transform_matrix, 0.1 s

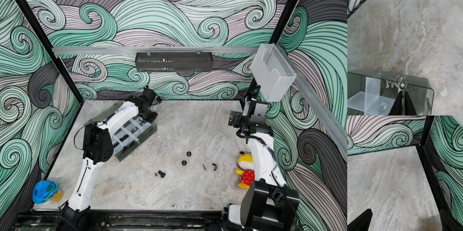R 400 -400 245, 76 -15 -64, -20 -98 0, 92. L 525 64 94, 41 -8 -91, -56 -81 -18, 3. Camera -109 -85 866, 64 1 -76, 1 -100 -1
right matrix: 0.623 -0.197 0.757 0.400 -0.128 -0.980 -0.149 -0.400 0.772 -0.004 -0.636 0.245; gripper: 0.092
left matrix: 0.719 -0.560 0.412 0.525 -0.584 -0.808 -0.079 0.064 0.377 -0.184 -0.908 0.094; gripper: 0.003

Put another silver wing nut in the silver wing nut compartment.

right matrix: 0.623 -0.197 0.757 0.400 -0.128 -0.980 -0.150 -0.400 0.772 -0.003 -0.636 0.245
left matrix: 0.719 -0.548 0.426 0.530 -0.597 -0.802 -0.024 0.102 0.355 -0.237 -0.904 0.120; gripper: 0.000
